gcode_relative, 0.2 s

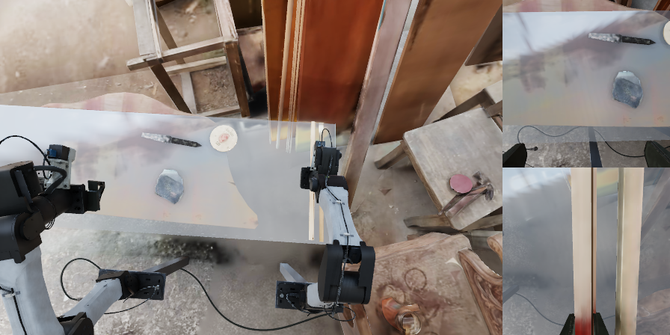R 379 -277 14, 28 0 -96, 1 -100 0, 15. L 270 321 298, 47 -1 -88, -1 -100 1, 92. Camera 188 -87 1048, 19 1 -98, 6 -100 0

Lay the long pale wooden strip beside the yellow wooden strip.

T1 G91 G1 X0.0 Y0.0 Z0.0 A0.0 B0.0 C0.0 S7.3
